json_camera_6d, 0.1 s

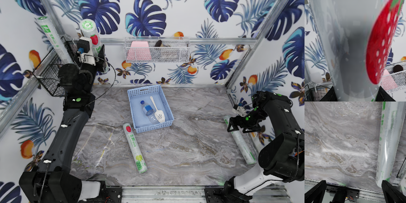R 452 153 720, -17 65 74, 99 9 15, 90. L -222 -217 538, 14 -94 30, 97 19 13, 48. Camera 808, 0 -63 -78
{"right": {"position": [0.452, 0.153, 0.720], "rotation": [-0.030, -0.756, 0.654, 0.985, 0.088, 0.147], "gripper": 0.090}, "left": {"position": [-0.222, -0.217, 0.538], "rotation": [0.180, -0.270, -0.946, 0.973, 0.188, 0.131], "gripper": 0.048}}

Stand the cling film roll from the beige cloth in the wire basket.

{"right": {"position": [0.503, 0.159, 0.722], "rotation": [-0.092, -0.730, 0.678, 0.996, -0.066, 0.064], "gripper": 0.091}, "left": {"position": [-0.254, -0.246, 0.547], "rotation": [0.121, -0.397, -0.910, 0.992, 0.067, 0.103], "gripper": 0.005}}
